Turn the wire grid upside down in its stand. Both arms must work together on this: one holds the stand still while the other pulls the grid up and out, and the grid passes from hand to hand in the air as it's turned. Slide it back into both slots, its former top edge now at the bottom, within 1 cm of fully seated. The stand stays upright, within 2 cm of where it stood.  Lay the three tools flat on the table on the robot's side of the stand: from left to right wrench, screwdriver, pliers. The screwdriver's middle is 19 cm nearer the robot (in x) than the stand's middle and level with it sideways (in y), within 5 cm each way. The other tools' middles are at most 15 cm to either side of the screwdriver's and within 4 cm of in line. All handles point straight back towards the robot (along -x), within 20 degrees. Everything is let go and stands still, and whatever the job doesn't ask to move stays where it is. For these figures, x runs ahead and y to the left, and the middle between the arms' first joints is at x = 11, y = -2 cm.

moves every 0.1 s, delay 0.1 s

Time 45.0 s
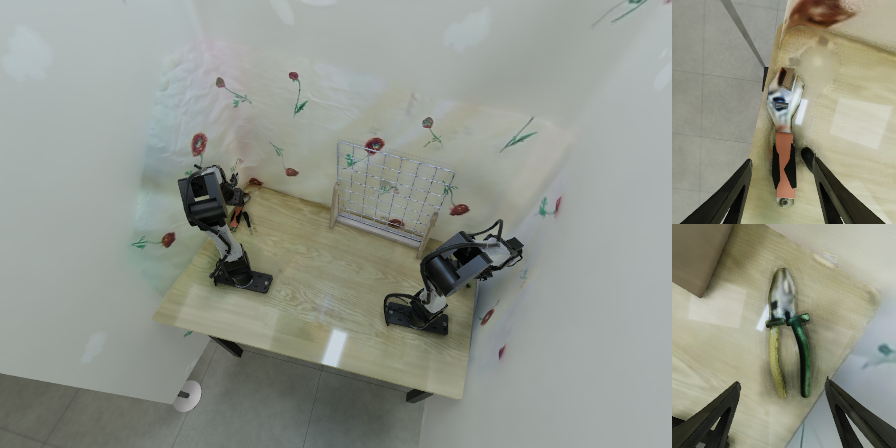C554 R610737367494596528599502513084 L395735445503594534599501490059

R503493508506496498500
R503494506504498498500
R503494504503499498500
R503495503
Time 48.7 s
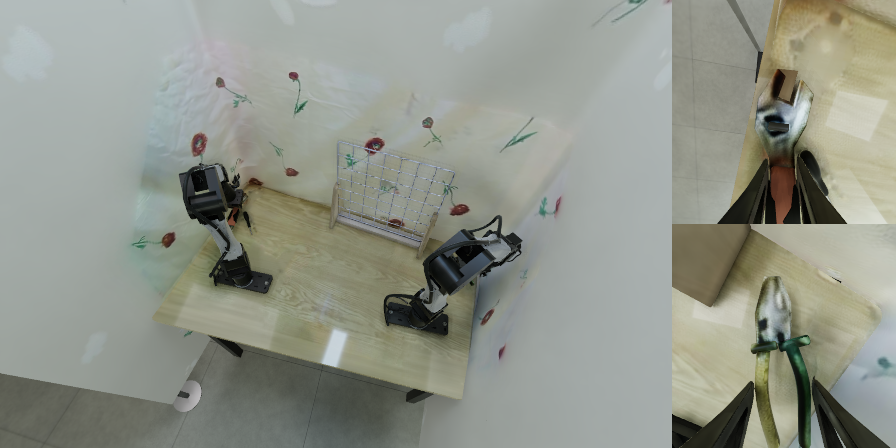C554 R610734371492595529599504516056 L396737445503596527600499493026

R508483508505499496490 L498473514508501501490
R507484507505499496490 L499475512508501501490
R507484507505500496490 L498475513508501501490
R507484507505500496490 L498475514509501501490
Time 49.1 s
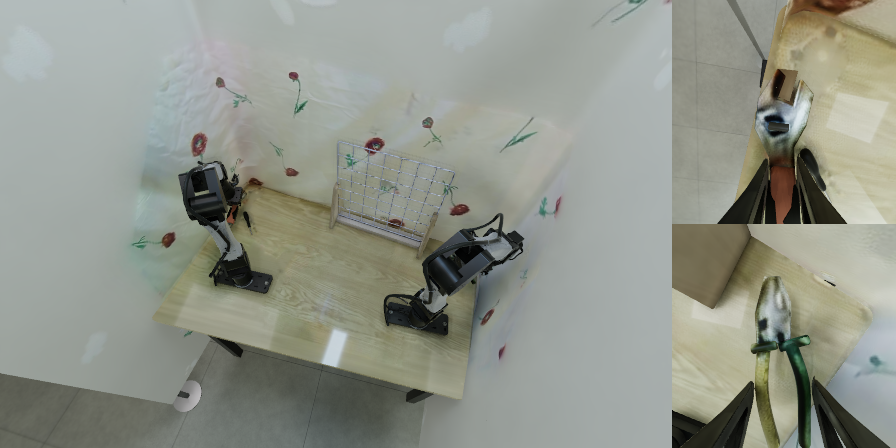C554 R610734371492595529599503516056 L395736445502596527600499493026

R507486507505500496490 L499477512508501501490
R505490506504500497490 L500485508505501501490
R501495504 L501493504
R500498502 L502499501
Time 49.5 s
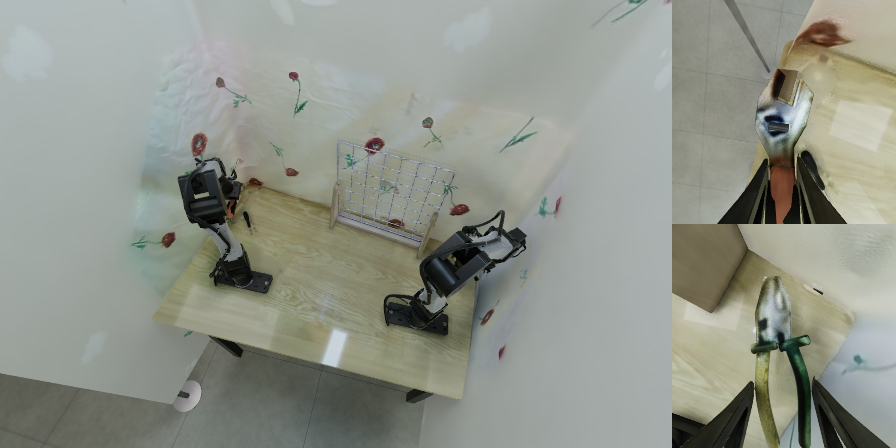C554 R612730372495595532599499516056 L395731448501594533600502493026

R499498501
R500499501
hold
hold
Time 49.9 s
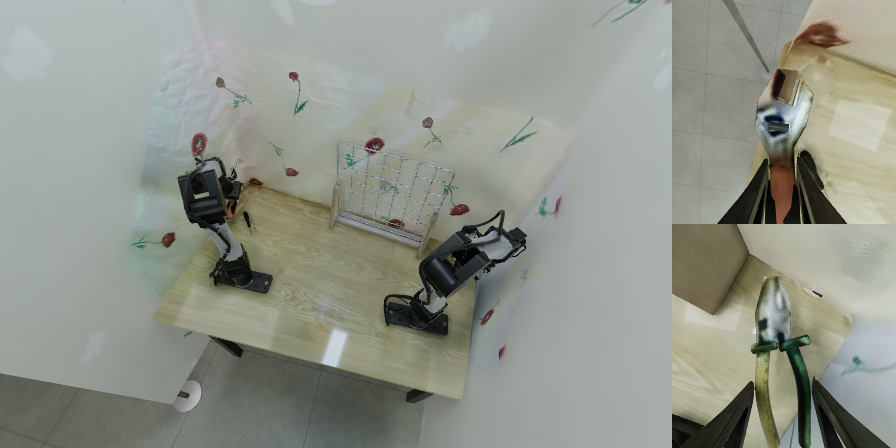C554 R611730373495594533599499516056 L395730448501594533600501493026

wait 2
L508499497
L516498493498500502490
L527497487497500503490
L532498482495499504490
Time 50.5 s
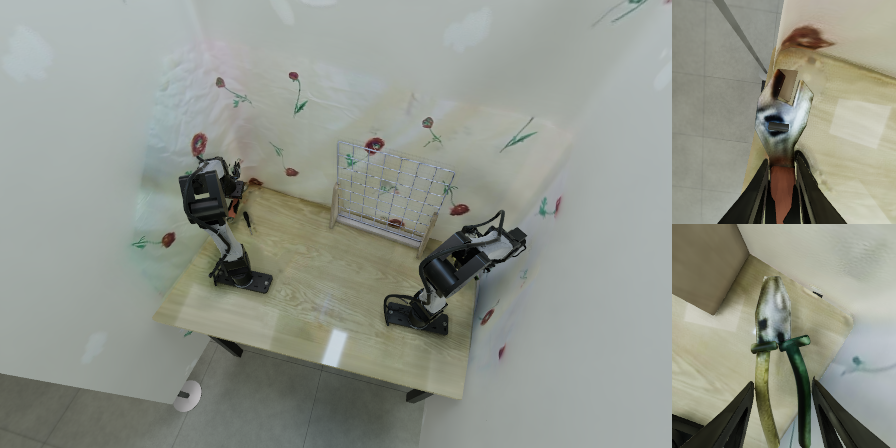C554 R611730373495594533599499516056 L400729448502594533599502489026

L533502477494497505490
L532508473492495504490
L531510471492494504490
L530510471493493504490
